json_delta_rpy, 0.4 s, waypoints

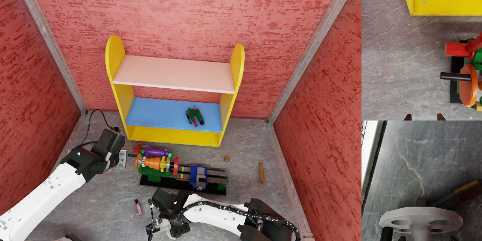R 121 -28 46, -4 9 -99, 92 39 0, 39. L 312 209 222, 58 5 -81, 3 -100 -4, 22. Camera -60 -33 882, 66 0 -75, 4 -100 3

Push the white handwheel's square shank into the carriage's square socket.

{"right": {"position": {"x": -4.6, "y": -3.5, "z": -7.1}, "rotation": {"roll": -0.6, "pitch": 0.1, "yaw": 0.0}}, "left": {"position": {"x": 0.0, "y": -0.1, "z": 0.1}}}
